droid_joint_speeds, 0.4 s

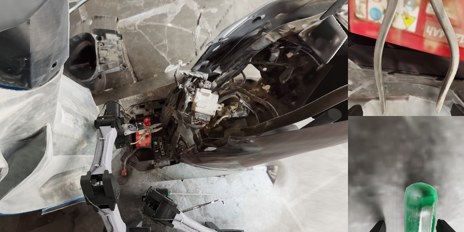R joints 63 166 63 27 6 -30, 167 85 22, 20 17 -96, 98 1 21, 53. L joints 7 129 110 -67 2 77, 448 259 381, 6 -2 -100, -94 -33 -5, 92. Camera 216 4 1357, 33 1 -94, 3 -100 0

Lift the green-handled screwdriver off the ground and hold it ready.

[-0.01, 0.00, 0.00, 0.00, 0.00, -0.01, 0.42, -0.02, 0.02, -0.05, 0.08, 0.14, -0.03, 0.00]
